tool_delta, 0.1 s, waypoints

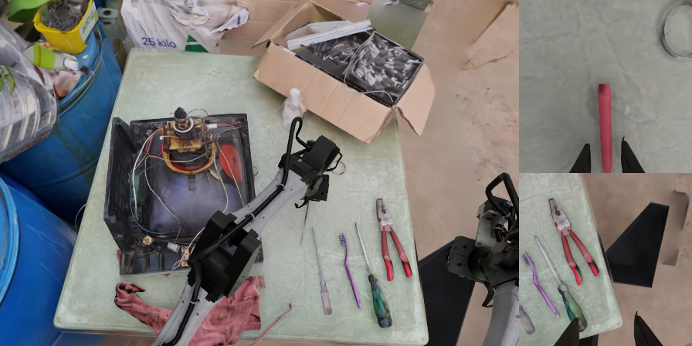R 395 711 198, 12 92 37, 95 1 -32, 41. L 145 915 432, 22 94 28, 97 -17 -19, 22. Camera 931, 1 88 47, 100 -1 0

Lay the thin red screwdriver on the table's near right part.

R500500500500500500501 L498500499500500501478
